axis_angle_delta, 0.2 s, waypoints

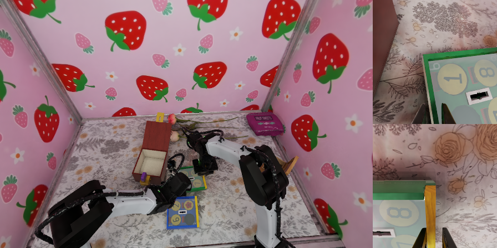R 318 -129 37, -1 0 -100, 9 -100 0, 19. L 294 -7 33, 69 -20 -70, -11 -98 17, 18. Camera -75 -23 810, 68 -5 -73, -7 -100 0

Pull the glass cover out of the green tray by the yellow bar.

right position: -0.1 -0.2 0.1; gripper: 1.1
left position: 0.0 0.2 0.1; gripper: 1.1
